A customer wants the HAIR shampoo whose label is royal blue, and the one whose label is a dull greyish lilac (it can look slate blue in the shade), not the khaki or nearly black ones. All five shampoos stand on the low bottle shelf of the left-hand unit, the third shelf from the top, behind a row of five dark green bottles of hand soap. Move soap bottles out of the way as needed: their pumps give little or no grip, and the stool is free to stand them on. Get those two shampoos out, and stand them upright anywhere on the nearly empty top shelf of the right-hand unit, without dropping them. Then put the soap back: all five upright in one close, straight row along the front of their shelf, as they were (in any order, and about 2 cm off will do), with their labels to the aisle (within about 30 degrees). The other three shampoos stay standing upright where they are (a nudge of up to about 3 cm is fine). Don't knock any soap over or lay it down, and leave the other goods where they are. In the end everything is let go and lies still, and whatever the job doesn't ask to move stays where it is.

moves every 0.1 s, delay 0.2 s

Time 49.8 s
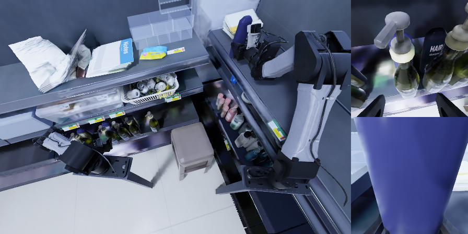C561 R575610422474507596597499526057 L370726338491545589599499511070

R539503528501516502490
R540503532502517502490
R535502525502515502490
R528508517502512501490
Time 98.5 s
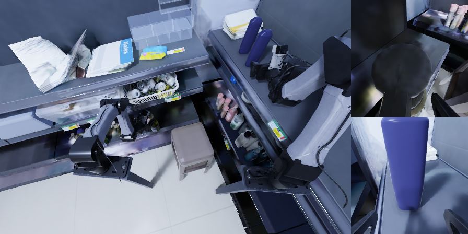C561 R596619391493516598600502507091 L447725376554545571580499440057

R498501498 L498498503
R499503499
hold
hold
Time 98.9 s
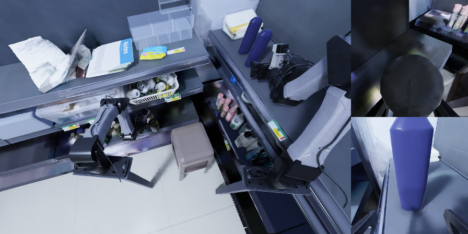C561 R595618390491517598600501509091 L446724377553545572581500441057

hold
L500500499500500500460
L500500499500500500460
L500500499500500500463
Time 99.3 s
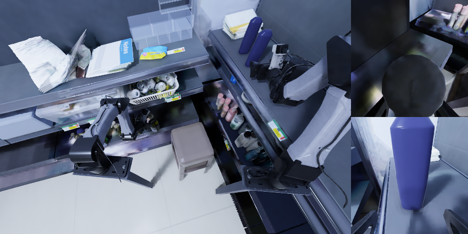C561 R595618390491517598600501509091 L446724377553545572581499441038

L501501498500501499465
L501501498500501499465
L501501498500501499465
L503496497500503499490
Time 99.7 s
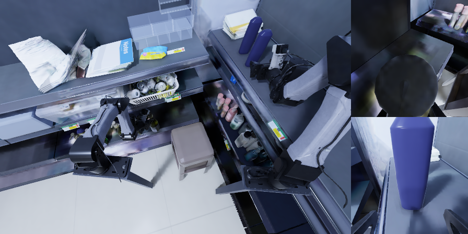C561 R595618390491517598600501509091 L446724378552545573581500442036

L505491496500506499490
L506487494500509499490
L508482495501511499490
L510480493503513499490
L509478494505513499490
L508476496507512498490
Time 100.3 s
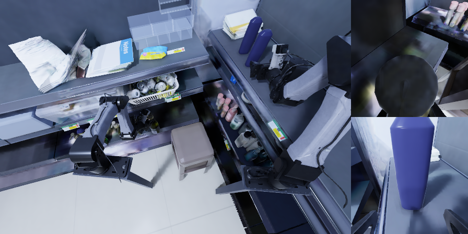C561 R595618390491517598600501509091 L448724373557550566577496437036

L506476502509510498490
L505475506511509498490
L505473509512509499490
L505471510513509499490
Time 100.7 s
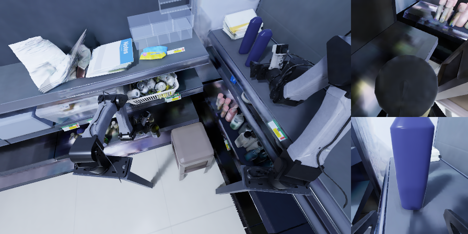C561 R595618390491517598600501509091 L449724367560552560574492433036

L505470510513509498490
L505470511514510498490
L505471512513509498490
L504472514513508498490
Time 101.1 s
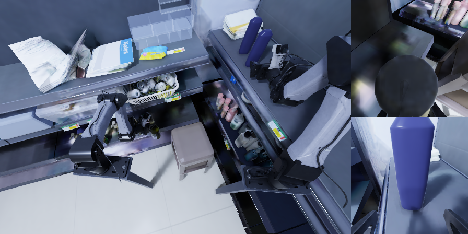C561 R595618390491517598600501509091 L450723365563552558571492430036

L504474515513506498490
L504475516513506498490
L503475516512506498490
L503475516512506498490
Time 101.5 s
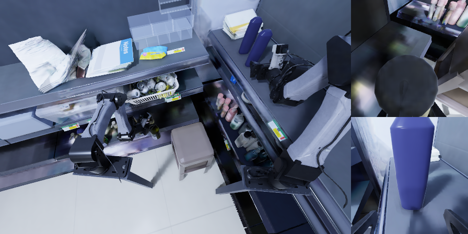C561 R595618390491517598600501509091 L450722365563552558570493429036

L503477515512505498490
L502482513510503498490
L502488508508502499490
L501493503505501499490
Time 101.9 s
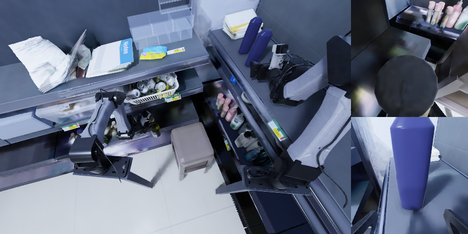C561 R595618390491517598600501509091 L451718368567546558567497426036

L500496501
L499498501
hold
hold
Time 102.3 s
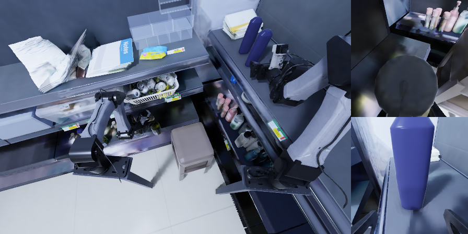C561 R595618390491517598600501509091 L451716369568544559566499425036

L500502499
L500503499
L500503498
L504503486498504500490
L508503474498509500490
L510503462498513500490
L511502452497516499490
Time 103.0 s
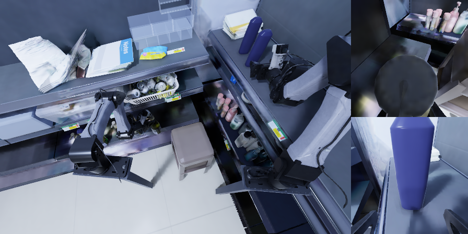C561 R595618390491517598600501509091 L451716368568543559565500424036

L511502452497516498490
L498503455496510498490
L485504457495503497490
L478506458494499497490
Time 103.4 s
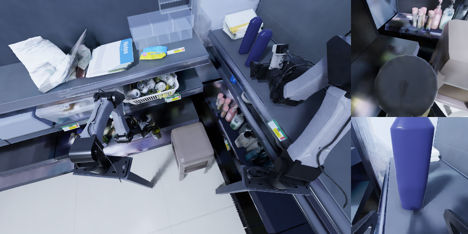C561 R595618390491516598600501509091 L453715356575543550555501417036

L472507461494494497490
L472509462493492496490
L480510462492493495490
L481511460491491494490
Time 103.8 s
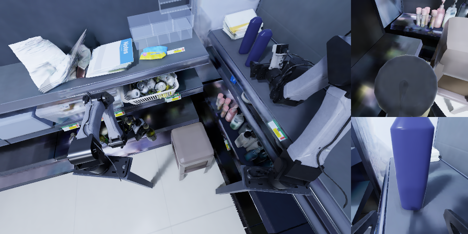C561 R595618390491516598600501509091 L438713352567542561566504425036

L482512458490490492490
L491512458490493490490
L489512459490491490490
L490512459490490489490
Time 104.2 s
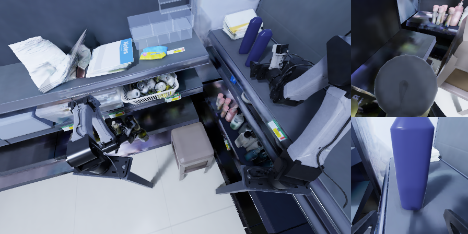C561 R595618390491516598600501509091 L424713349555542572577507437036

L501511461490493488490
L499511461490491486490
L498511462491490485490
L507510464491493484490
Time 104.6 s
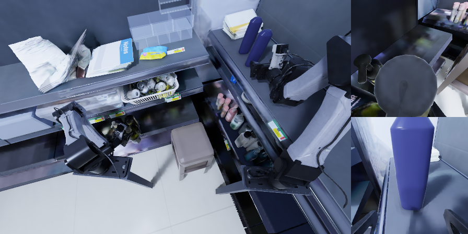C561 R595618390491516598600501509091 L413713346544542579585509448036

L503510465491491485490
L502510467493491484490
L505509469493492483490
L499508471494492483490
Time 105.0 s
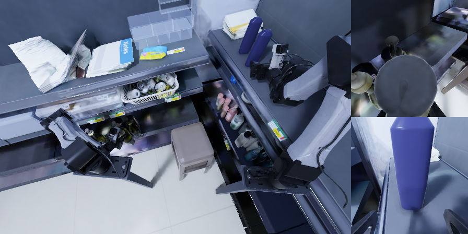C561 R595618390491516598600501509091 L403714341532542585592508461036

L496507475496494483490
L493505478497495483490
L485501482499496484490
L482498486500497485490
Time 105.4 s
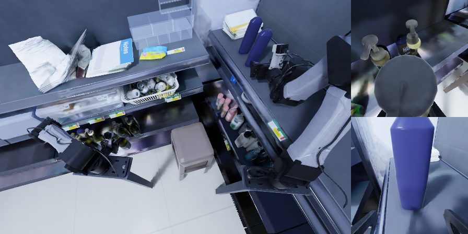C561 R595618390491516598600501509091 L393717334521544587597504475036

L484496488501498484490
L488497495501499483490
L492499501501499482490
L497499506501499481490
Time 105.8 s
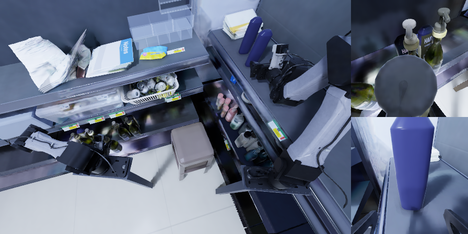C561 R595618390491516598600501509091 L375718332511544589598509483036

L501499517501500481490
L504500528500501481490
L508500530500502483490
L504504534499501487490
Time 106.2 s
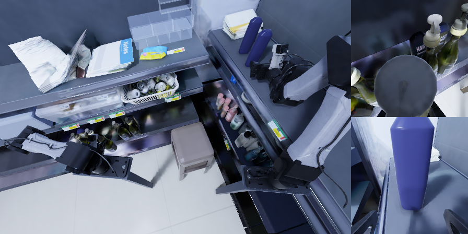C561 R595618390491516598600501509091 L370718335511544589599506485036

L501508530498499489490
L501511524497498490490
L504516519497499490490
L510521513496499489490
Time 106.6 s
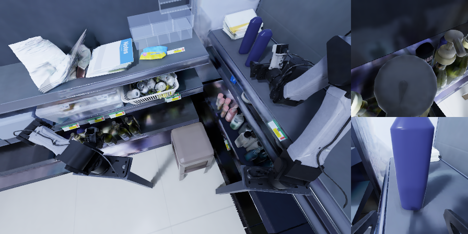C561 R595618390491516598600501509091 L364716348512541590598508483036

L515525510495499489490
L518526507495499489490
L520523502495500489490
L518521501496500490490
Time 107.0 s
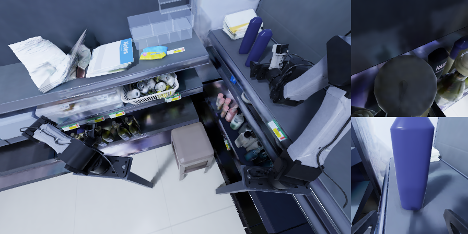C561 R595618390491516598600501509091 L362719353511542590599507485036

L515520501496500491490
L514521502496500492490
L516522502496501492490
L517523502496501492490
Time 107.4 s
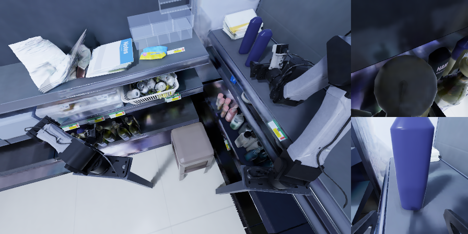C561 R595618390491516598600501509091 L361720354511542590599506485036

L517522501496501491490
L518520499496501491490
L519518497496501491490
L520517496496501491490
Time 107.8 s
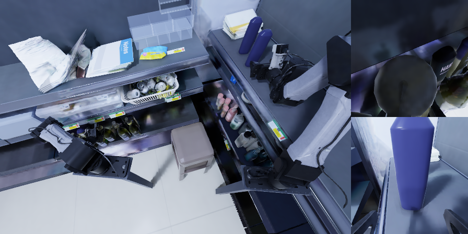C561 R595618390491516598600501509091 L360722356510541590599507485036

L520517497496501491490
L519517496496501491490
L518515496496501492490
L513511496496500493490
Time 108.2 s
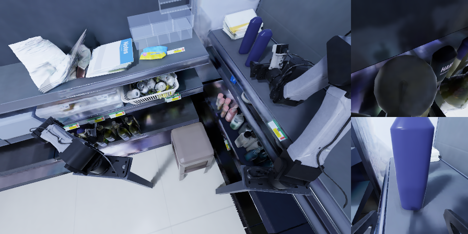C561 R595618390491516598600501509091 L363724356512542590599505485036

L507506497497500495490
L502502499498500497490
L501501499
L501501499
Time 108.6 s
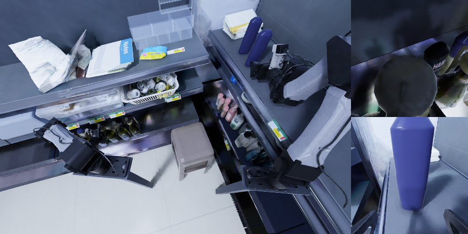C561 R595618390491516598600501509091 L365726355514543589599501484036

hold
L501501499
L501501499
L501501499
hold
L500499500500500499524
L499496501501500500524
L500496491501500500520
L497497480
